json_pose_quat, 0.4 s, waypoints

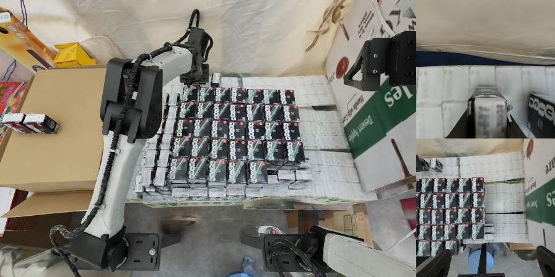R 275 -278 392, 46 -1 -89, -2 -100 0, 94. L 586 59 53, 48 -1 -88, 0 -100 1, 33. Camera 44 3 642, 43 1 -90, 1 -100 -1
{"right": {"position": [0.275, -0.278, 0.392], "rotation": [0.001, 0.971, -0.009, 0.237], "gripper": 0.094}, "left": {"position": [0.586, 0.059, 0.053], "rotation": [0.003, 0.969, 0.000, 0.249], "gripper": 0.033}}

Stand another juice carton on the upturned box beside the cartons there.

{"right": {"rotation": [0.000, 0.971, -0.010, 0.237]}, "left": {"position": [0.582, 0.060, 0.094], "rotation": [0.001, 0.970, 0.003, 0.244], "gripper": 0.028}}
